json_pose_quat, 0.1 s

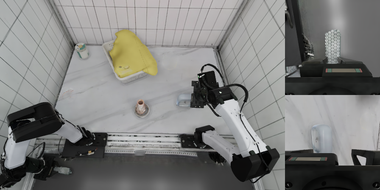R 213 -256 177, 52 7 -85, 85 -3 52, 85. L -153 435 25, -3 -26 -97, -99 14 -1, 21. Camera -200 3 887, 49 1 -87, 2 -100 0
{"right": {"position": [0.213, -0.256, 0.177], "rotation": [0.163, 0.684, 0.677, 0.220], "gripper": 0.085}, "left": {"position": [-0.153, 0.435, 0.025], "rotation": [0.097, 0.651, -0.747, 0.088], "gripper": 0.021}}

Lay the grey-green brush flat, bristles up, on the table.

{"left": {"position": [-0.134, 0.413, 0.060], "rotation": [0.095, 0.639, -0.749, 0.143], "gripper": 0.000}}
